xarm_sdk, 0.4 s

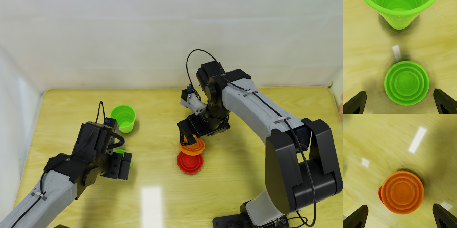R 251 -121 73, -9 32 -94, 35 -88 -33, 91. L 225 125 54, 38 -15 -91, -34 -94 1, 92. Camera -38 -10 820, 44 -6 -89, -14 -99 0
right.set_servo_cartesian([250.5, -120.5, 72.7, -160.5, -2.0, 21.1])
right.set_gripper_position(843)
left.set_servo_cartesian([225.1, 124.7, 53.6, 179.3, -24.4, -19.8])
left.set_gripper_position(850)

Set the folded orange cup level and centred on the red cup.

right.set_servo_cartesian([251.3, -114.0, 46.3, -159.8, 0.0, 21.1])
right.set_gripper_position(850)
left.set_servo_cartesian([225.0, 124.8, 53.4, 179.3, -24.3, -19.8])
